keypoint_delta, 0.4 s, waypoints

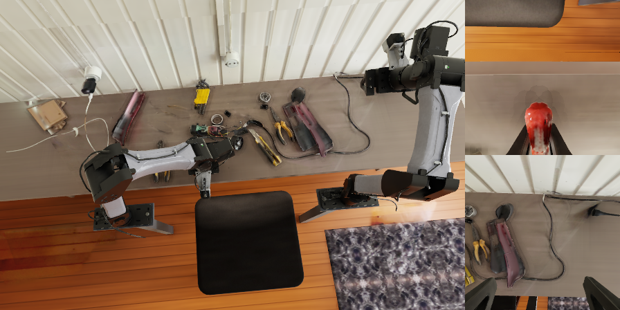R 417 709 463, -5 88 48, 99 0 11, 92. L -114 982 288, -6 99 16, -99 -5 -10, 19. Camera 1011, -1 95 32, 100 1 0

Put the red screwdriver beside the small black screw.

R500500500 L498507504529502506490498501
